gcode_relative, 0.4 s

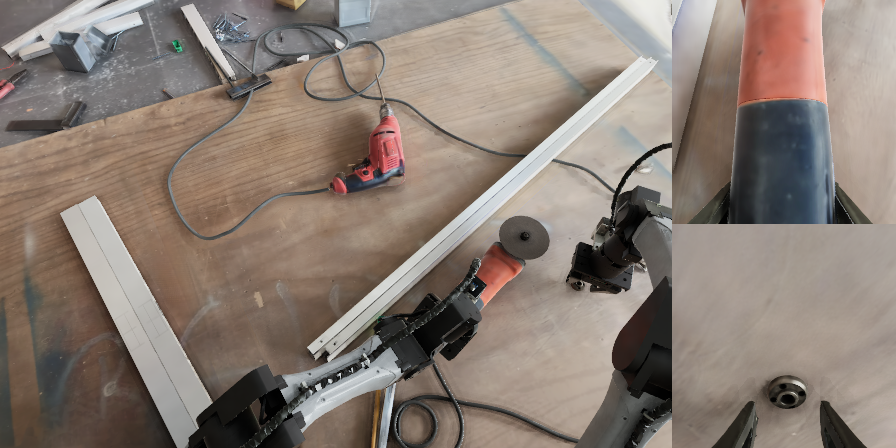R 396 -509 22, -1 1 -100, -45 -89 0, 44. L 330 -230 43, 46 -51 -73, -74 -67 0, 62. Camera 78 -15 865, 49 0 -87, -3 -100 -2

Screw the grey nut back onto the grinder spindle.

T1 G91 G1 X-0.5 Y-0.7 Z-0.8 A0.0 B0.0 C0.0 S43.6
T2 G91 G1 X0.0 Y0.0 Z0.0 A0.0 B0.0 C0.0 S55.4
